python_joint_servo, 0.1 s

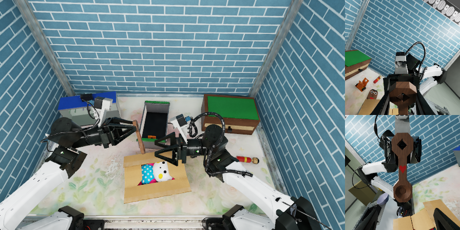R joints 32 63 40 29 -61 37, 186 -16 320, -5 100 4, 84 6 -54, 73. L joints -22 59 46 30 58 -46, 221 62 390, 15 -98 16, -84 -5 53, 34. Camera -132 -48 875, 64 -2 -77, -1 -100 2
right.servo_j([0.565, 1.108, 0.698, 0.505, -1.059, 0.640])
right.gripper.move(0.073)
left.servo_j([-0.390, 1.038, 0.807, 0.519, 1.004, -0.807])
left.gripper.move(0.034)

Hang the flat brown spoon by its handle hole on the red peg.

right.servo_j([0.642, 1.137, 0.728, 0.489, -0.978, 0.607])
right.gripper.move(0.074)
left.gripper.move(0.000)
